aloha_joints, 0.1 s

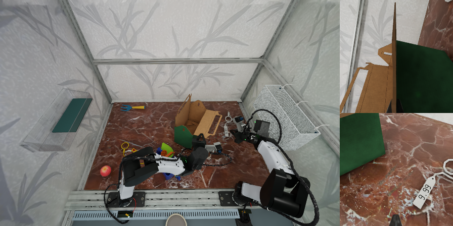R joints -19 71 45 -23 -35 -34, 334 -316 151, 70 37 -62, 47 -88 0, 0. L joints -72 109 59 43 -53 68, 281 -116 197, 95 -31 -8, -16 -23 -96, 3. Camera -133 63 882, 65 0 -76, -1 -100 -1
[-1.263, 1.908, 1.035, 0.745, -0.933, 1.195, 0.03, -0.340, 1.233, 0.784, -0.399, -0.608, -0.592, 0.00]

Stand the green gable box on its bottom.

[-1.271, 1.951, 1.044, 0.782, -0.974, 1.234, 0.00, -0.340, 1.233, 0.784, -0.399, -0.608, -0.592, 0.00]
